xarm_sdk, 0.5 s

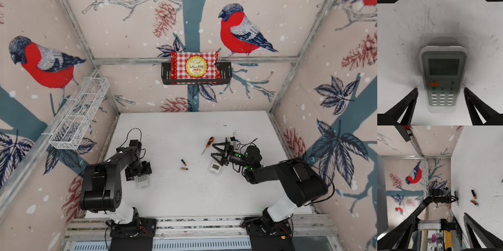R 309 -75 166, 39 92 -1, -2 -1 -100, 86. L 243 314 17, -1 0 -100, 32 -95 0, 83. Camera -117 55 875, 64 -1 -77, -1 -100 0
right.set_servo_cartesian([308.8, -75.0, 166.1, -90.8, 0.6, -23.3])
right.set_gripper_position(785)
left.set_servo_cartesian([243.5, 314.3, 17.0, 179.9, 0.4, 18.7])
left.set_gripper_position(761)

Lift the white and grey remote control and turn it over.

right.set_servo_cartesian([309.0, -75.3, 168.2, -90.6, 0.4, -23.5])
right.set_gripper_position(789)
left.set_servo_cartesian([244.0, 314.0, 16.9, 179.8, 0.3, 18.7])
left.set_gripper_position(362)
